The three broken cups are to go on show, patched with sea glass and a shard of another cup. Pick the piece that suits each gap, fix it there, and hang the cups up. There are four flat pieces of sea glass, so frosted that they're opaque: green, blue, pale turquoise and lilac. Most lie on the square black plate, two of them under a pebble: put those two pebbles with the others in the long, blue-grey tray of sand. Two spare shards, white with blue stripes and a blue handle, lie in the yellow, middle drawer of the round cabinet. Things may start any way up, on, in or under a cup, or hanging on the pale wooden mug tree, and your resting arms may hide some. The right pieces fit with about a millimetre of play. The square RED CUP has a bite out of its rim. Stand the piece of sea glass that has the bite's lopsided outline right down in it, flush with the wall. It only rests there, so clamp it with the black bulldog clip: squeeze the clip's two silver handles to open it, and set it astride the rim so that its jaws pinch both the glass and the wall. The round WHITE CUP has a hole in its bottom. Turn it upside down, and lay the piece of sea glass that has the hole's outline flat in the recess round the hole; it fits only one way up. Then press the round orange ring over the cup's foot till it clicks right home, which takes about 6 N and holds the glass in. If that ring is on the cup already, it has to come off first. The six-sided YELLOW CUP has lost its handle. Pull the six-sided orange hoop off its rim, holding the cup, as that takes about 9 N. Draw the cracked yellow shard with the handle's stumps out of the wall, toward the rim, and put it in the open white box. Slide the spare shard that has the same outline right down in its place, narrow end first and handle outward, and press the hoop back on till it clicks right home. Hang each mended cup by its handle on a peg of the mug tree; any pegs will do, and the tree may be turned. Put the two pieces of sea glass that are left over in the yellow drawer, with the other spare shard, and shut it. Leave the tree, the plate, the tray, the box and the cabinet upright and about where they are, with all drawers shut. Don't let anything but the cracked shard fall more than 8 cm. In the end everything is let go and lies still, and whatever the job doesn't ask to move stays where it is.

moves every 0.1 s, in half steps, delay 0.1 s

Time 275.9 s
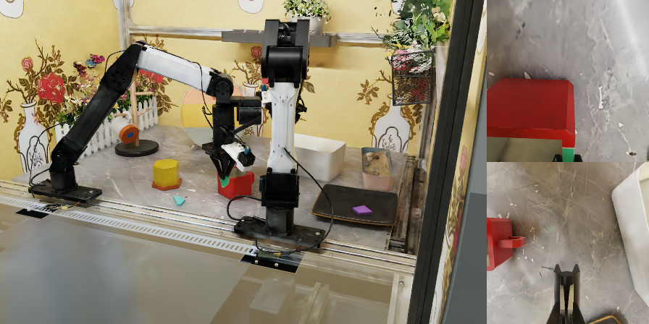C520 R524597560481596519576502565009 L485621541500600499422499437017

hold
hold
hold
hold
L501498504
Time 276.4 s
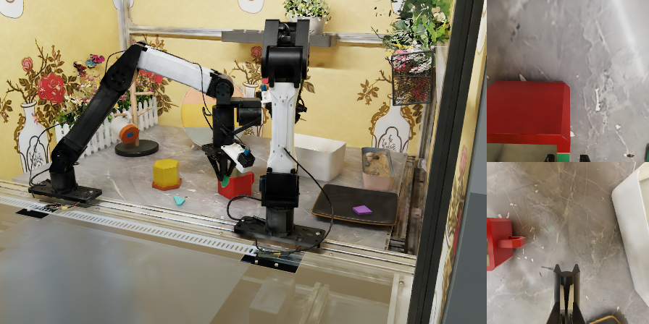C520 R524597560481596519576502565009 L485621541499600498422499437017

L501498504
hold
L500470506501496499500
L499442510501492499500
L486434534501478499500
L473436558503466500500
L465450561501464501500
L462454569503458500500
